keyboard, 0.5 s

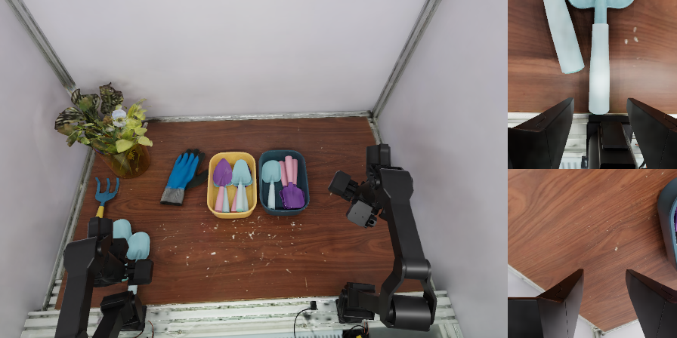R 304 789 395, 2 95 30, -88 -13 46, 35. L -354 890 190, 1 100 -2, 100 0 5, 44. Camera 967, 1 84 53, 100 -1 0

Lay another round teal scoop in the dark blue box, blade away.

R> a1 x1 L> d2 f23 w2 x1
